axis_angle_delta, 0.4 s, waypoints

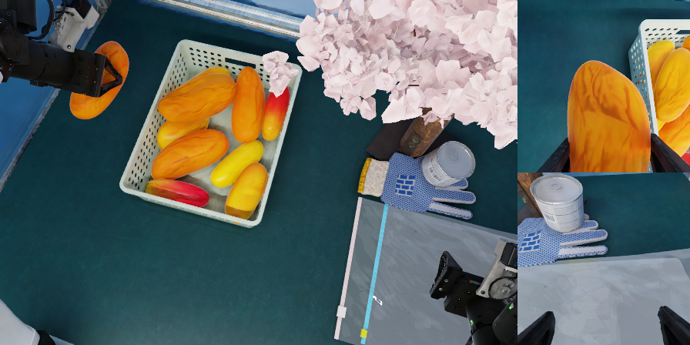R 371 -309 59, 81 1 -59, 1 -100 -1, 92. L 472 405 152, 48 -17 -86, -4 -98 17, 67. Camera 161 6 762, 35 11 -93, 31 -95 0

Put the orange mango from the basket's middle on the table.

left position: 2.6 6.0 -4.0; rotation: 0.20 -0.62 0.76 2.3; gripper: 2.7
